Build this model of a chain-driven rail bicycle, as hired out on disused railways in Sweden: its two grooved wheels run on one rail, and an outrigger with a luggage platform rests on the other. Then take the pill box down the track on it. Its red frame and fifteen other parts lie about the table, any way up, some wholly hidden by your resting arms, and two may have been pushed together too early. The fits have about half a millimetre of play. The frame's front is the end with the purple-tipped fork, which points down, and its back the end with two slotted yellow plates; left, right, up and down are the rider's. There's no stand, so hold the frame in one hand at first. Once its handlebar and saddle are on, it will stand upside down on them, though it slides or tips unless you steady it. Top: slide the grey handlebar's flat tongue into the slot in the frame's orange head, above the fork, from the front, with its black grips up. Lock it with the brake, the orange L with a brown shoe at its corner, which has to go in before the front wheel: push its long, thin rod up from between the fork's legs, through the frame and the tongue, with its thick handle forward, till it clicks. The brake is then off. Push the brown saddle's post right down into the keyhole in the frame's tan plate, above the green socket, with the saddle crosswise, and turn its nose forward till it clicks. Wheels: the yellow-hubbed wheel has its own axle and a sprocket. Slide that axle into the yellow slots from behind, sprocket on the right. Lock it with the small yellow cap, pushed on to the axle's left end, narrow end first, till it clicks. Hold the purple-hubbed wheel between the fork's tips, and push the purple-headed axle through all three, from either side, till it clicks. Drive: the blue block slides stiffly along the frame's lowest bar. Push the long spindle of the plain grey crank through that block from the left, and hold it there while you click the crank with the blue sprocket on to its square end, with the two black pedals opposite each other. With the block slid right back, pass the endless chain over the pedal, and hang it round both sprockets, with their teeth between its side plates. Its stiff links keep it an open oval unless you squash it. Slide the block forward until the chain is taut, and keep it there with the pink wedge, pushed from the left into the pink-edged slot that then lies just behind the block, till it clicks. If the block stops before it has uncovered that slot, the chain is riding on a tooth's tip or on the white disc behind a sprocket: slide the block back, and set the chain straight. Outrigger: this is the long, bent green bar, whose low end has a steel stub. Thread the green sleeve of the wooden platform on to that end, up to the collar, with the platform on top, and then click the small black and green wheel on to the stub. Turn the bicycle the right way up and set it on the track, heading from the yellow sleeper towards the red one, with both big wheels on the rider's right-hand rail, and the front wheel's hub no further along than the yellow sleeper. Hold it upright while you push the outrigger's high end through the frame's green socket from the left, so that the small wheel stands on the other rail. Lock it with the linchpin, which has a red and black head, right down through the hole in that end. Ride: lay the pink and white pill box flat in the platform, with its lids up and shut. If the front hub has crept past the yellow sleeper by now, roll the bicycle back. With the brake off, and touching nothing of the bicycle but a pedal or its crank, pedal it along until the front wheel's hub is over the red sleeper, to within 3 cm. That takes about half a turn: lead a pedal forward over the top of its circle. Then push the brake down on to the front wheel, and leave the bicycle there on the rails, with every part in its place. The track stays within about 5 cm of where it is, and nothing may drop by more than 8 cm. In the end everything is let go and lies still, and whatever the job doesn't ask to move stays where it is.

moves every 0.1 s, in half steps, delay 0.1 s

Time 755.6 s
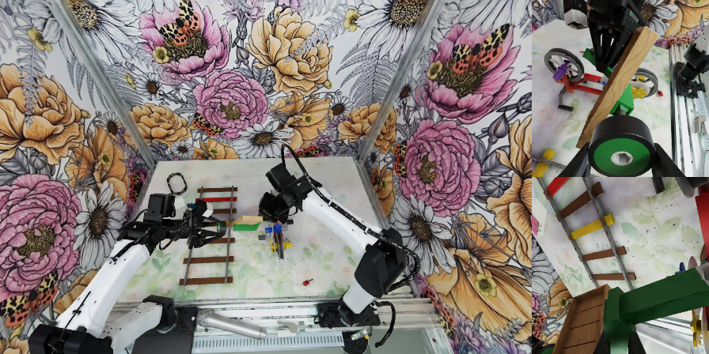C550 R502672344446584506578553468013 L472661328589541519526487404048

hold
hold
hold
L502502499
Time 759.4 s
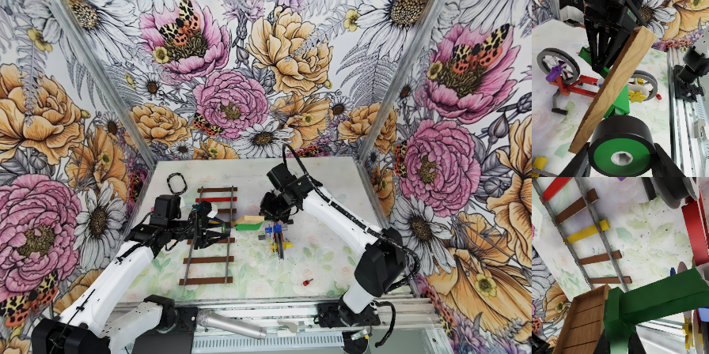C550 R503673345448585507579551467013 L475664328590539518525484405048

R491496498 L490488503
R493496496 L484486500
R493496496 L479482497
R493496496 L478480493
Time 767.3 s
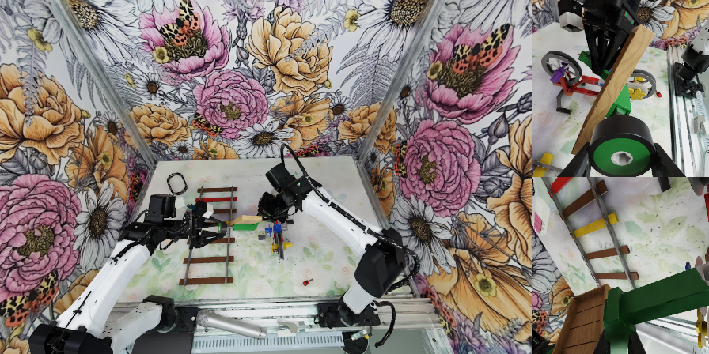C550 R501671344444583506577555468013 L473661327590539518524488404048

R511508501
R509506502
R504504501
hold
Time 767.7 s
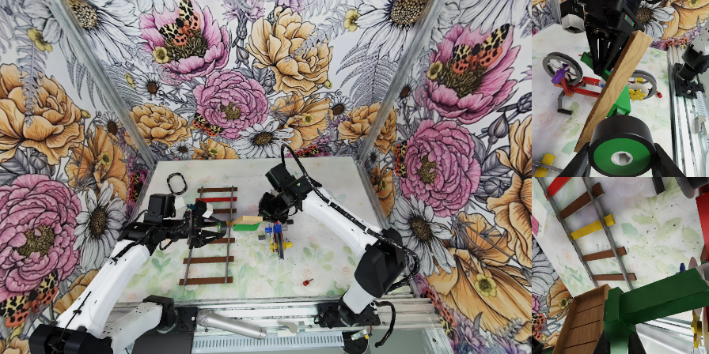C550 R501672344446584506578553468013 L472661327590539518524488404048

hold
hold
hold
L502502501498498501490
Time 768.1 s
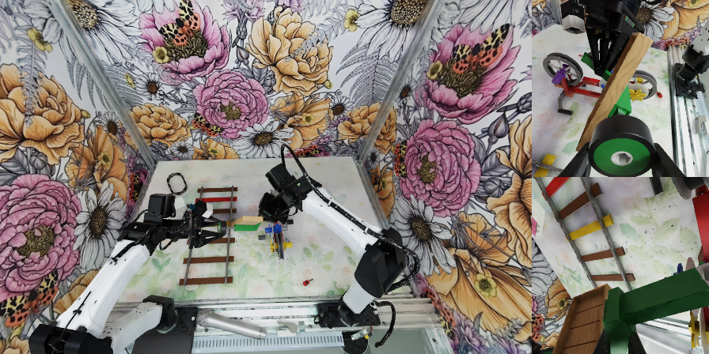C550 R502672344446584506579553468013 L472661328590539518524489404048

hold
L502504501
L502508501494496500490
L502508499494496500490
L502510499494496500490
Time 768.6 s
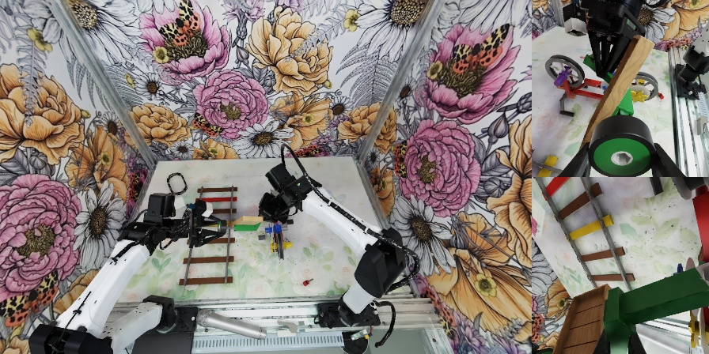C550 R502672344446584506579553468013 L473660328590538519525489404048

L501512498494498502490
L501514498494498502490
L499516496492498502490
L499516496492498502490
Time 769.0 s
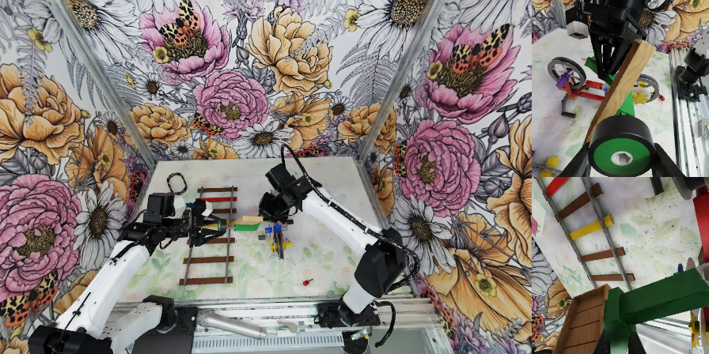C550 R502672344446584506579553468013 L473660329591538520525489404048

L499516496494498502490
L499514498
L500508500
hold
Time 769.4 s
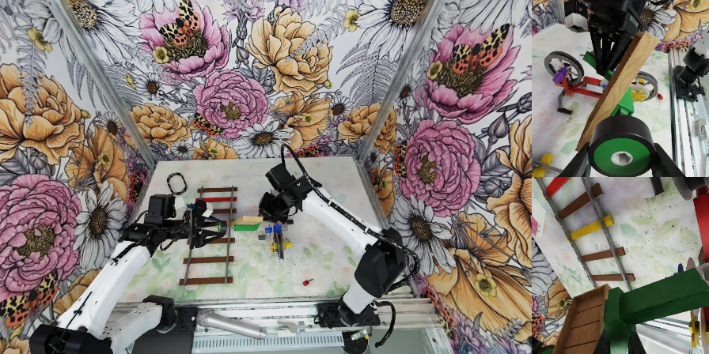C550 R502672344446584507579553468013 L473662328590538519526486404048

hold
hold
hold
hold
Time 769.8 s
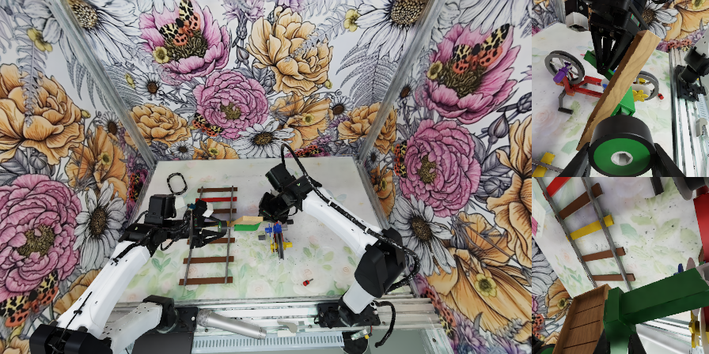C550 R502672344446584507579553468013 L473662328590539519526487404048

hold
L504500499
L506502498
L510504499
L513508501500500500490
L509506504
L507504504
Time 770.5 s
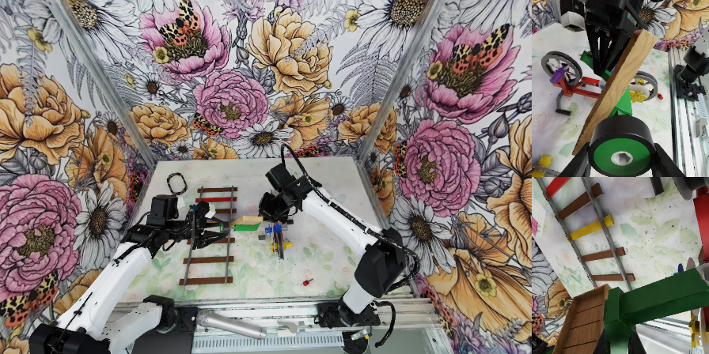C550 R502672344446584506579553468013 L474662328590539519526487404048

L507504504
L505504503
L502504501
hold
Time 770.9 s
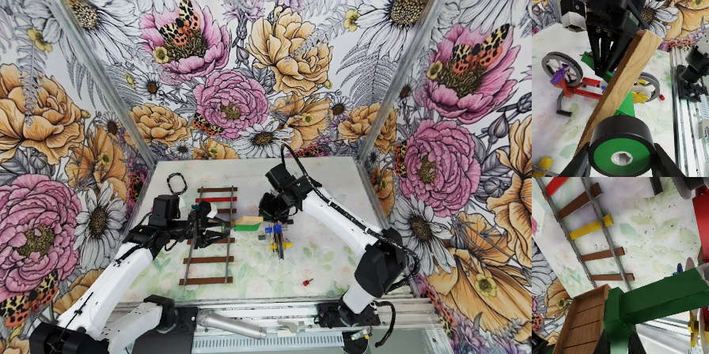C550 R502672344446584506579553468013 L475663328590539519526488404048

hold
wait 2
L506502500
L511504501
L517508504
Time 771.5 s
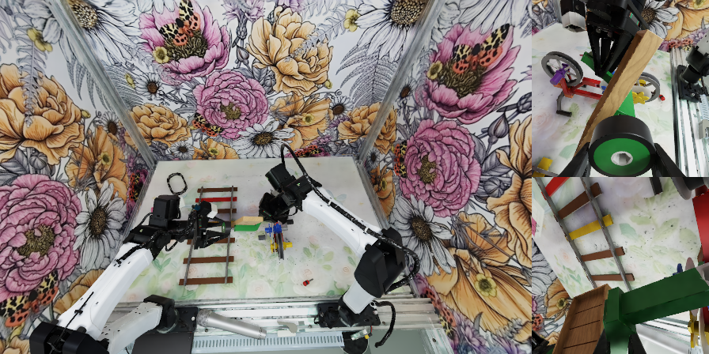C550 R502672344446584506579553468013 L476663328590539520526488404048

L519508503
R490492501502500506490 L521512503498502501490
R481482499501498510490 L521514503
R472474497502496516490 L516514500495504503490
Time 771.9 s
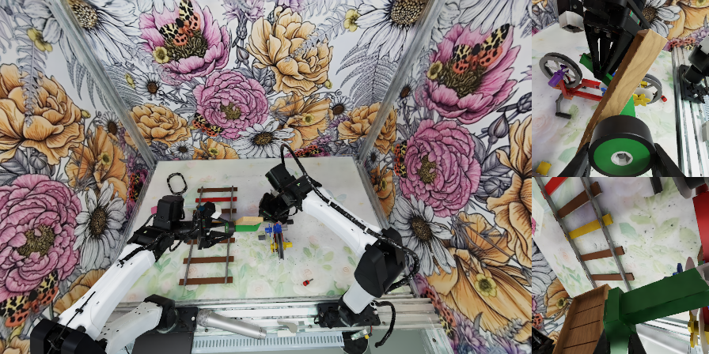C550 R502672344446584506579553469013 L478664329590539520526489404048

R467466498503496520490 L512516497494504508490
R469468500503496518490 L506514498495498503490
R468468498503496520490 L506512498496496499490
R468466498503496520490 L506510498497500495490
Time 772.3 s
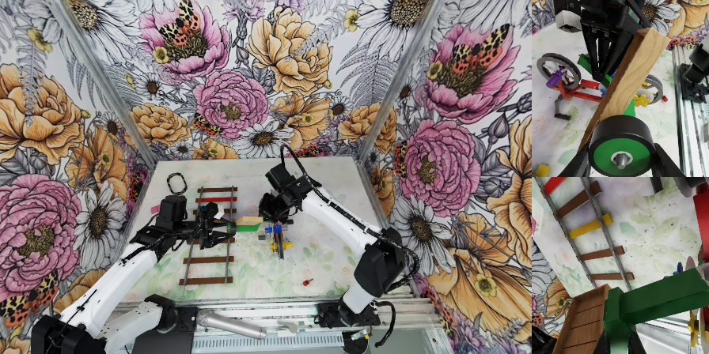C550 R502672344446584505579553468013 L479665329590540520526489404048

R468466498503496520490 L507508496496504491490
R468466498503496520490 L507510496493506498490
R466466496503496520490 L505508495492506502490
R479476499502498514490 L503504495494506502490
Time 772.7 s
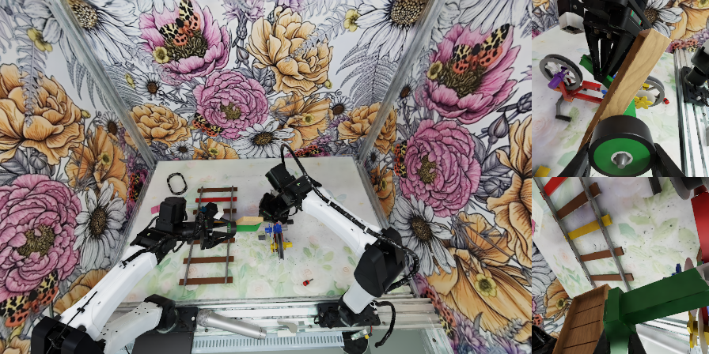C550 R502673344447584506579552468013 L479665329590538522527489404048

R490488503502500508490 L501500498494504502490
R497494503501502504490 L499498498496504501490
R501498504501502502490 L498496499
R501498504 L498496499
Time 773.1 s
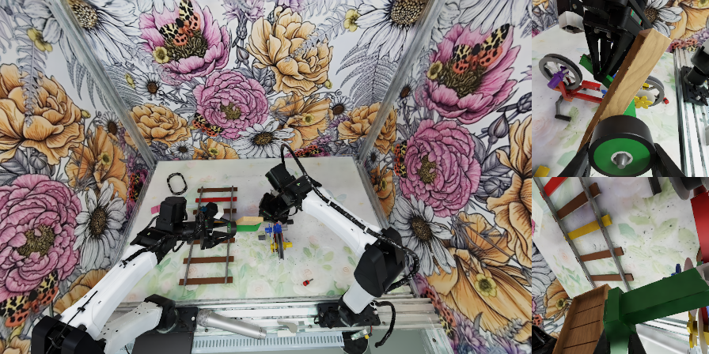C550 R502673344447584506579552468013 L480665329590538521527489404048

R501498504
R501498504
R501498504 L501498496
L501498496
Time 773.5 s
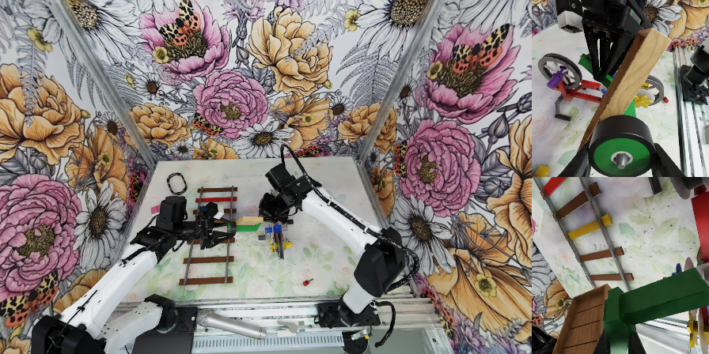C550 R502673344447584506579552468013 L479665329590539520527489404048

L501498496
L501498498
hold
hold
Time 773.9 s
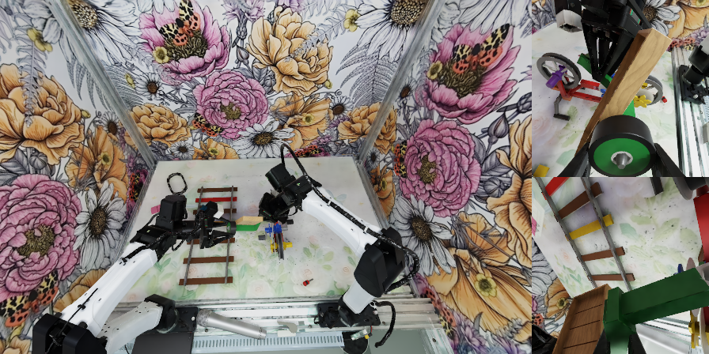C550 R502672344446584506579553468013 L479665329590539519526488404048

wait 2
R507510494497500495490 L496500501501498502490
R514522490494500491490 L495498505502496501490
R518524489493500489490 L493498506
R520528491493500487490 L493498506
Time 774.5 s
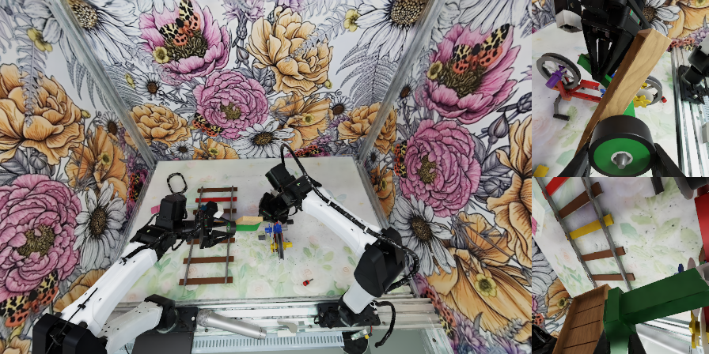C550 R502672344446584506579553468013 L479665329590539519526488404048

R521524493495500487490 L495498505
R519522493495500489490 L497496505
R513514495496500493490 L499496502
R505508497499498496490 L501498502502498501490
R503504497 L500498500
R499500498500498500490 L500500500502500501490
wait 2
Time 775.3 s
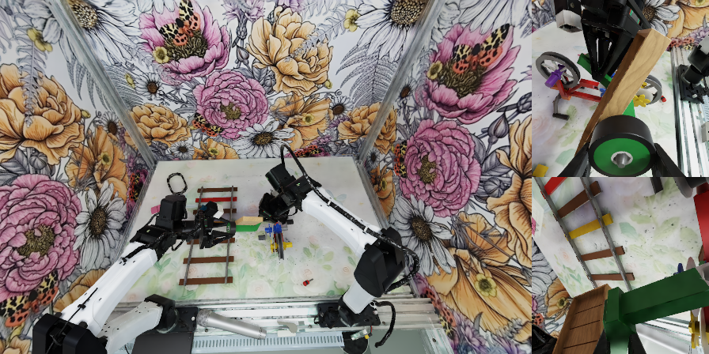C550 R502673344446584506579553468013 L479665329590539519526488404048

hold
hold
L498498501500498500532
L498500499500500500532
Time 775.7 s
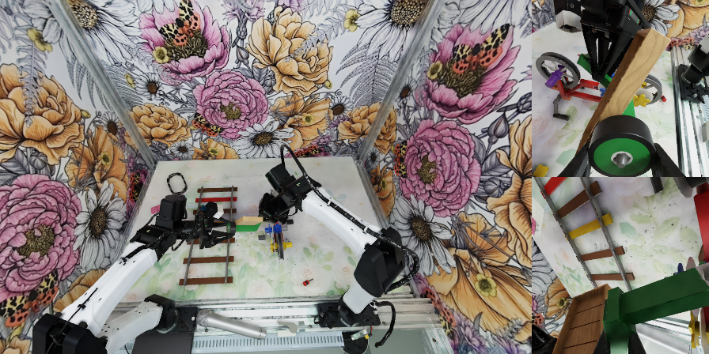C550 R502673344446584506579553468013 L479665329590539519525488404049

L498500499500500500528
R505504495
R506504492
R506504492 L501496502
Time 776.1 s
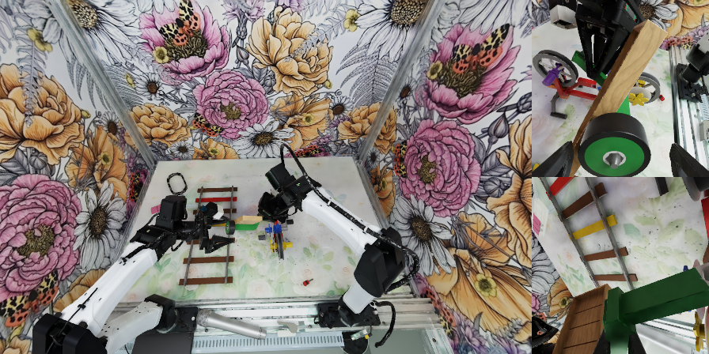C550 R501672345445583507578554469013 L479665328590540518525487404078

R506504492 L492492500
R507504494 L483488498
R505504495 L462482497502498501500
R503502497 L447480495
L431494512495486503495
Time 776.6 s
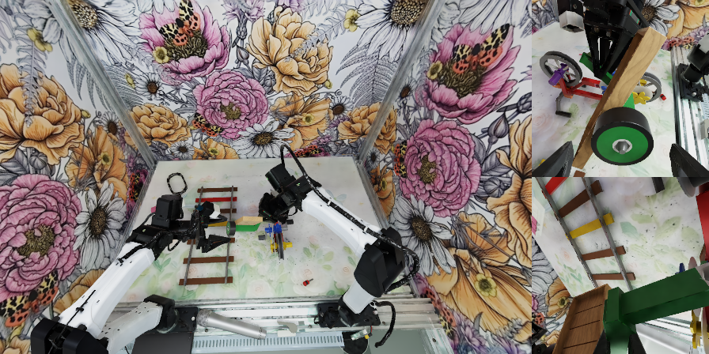C550 R501673344446584505579553468013 L475663329590540520527489404078

L424514526487478505495
L449522517487484505500
L475518507488494503500
L495512497492500502500
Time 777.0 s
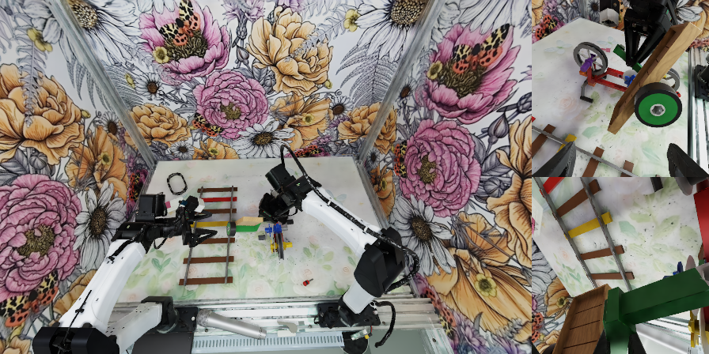C550 R502673344446584505579553468013 L464663333586542530538488408074

L499508498494500500500
L502506499
L500506500
L500506500
L500506500
